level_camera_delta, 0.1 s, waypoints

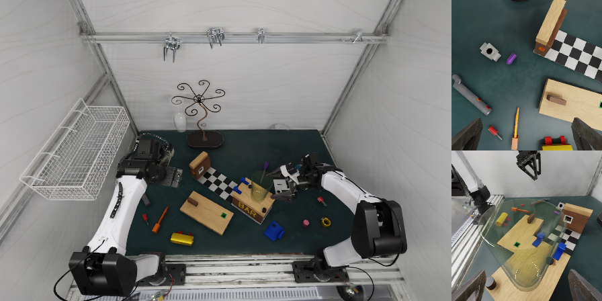R 189 692 404, -97 26 -2, -2 1 100, 89. L -219 668 433, 10 87 48, 97 1 -23, 94. Camera 887, 1 76 65, 100 -1 0

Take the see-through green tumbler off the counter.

R478505498500499499499 L500500499500500500500
